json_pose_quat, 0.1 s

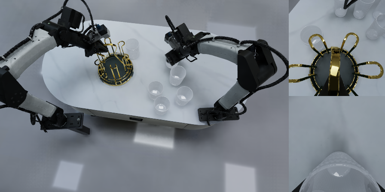R 309 -193 73, 33 22 -92, 56 -83 0, 76. L 285 143 198, 10 -70 -71, -99 -17 2, 7. Camera -196 -29 854, 35 0 -94, -4 -100 -2
{"right": {"position": [0.309, -0.193, 0.073], "rotation": [0.061, -0.937, -0.284, -0.195], "gripper": 0.076}, "left": {"position": [0.285, 0.143, 0.198], "rotation": [0.255, 0.709, -0.593, 0.285], "gripper": 0.007}}

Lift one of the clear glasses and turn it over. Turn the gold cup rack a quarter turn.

{"right": {"position": [0.313, -0.193, 0.073], "rotation": [0.057, -0.939, -0.276, -0.199], "gripper": 0.035}, "left": {"position": [0.289, 0.143, 0.188], "rotation": [0.245, 0.718, -0.586, 0.285], "gripper": 0.000}}
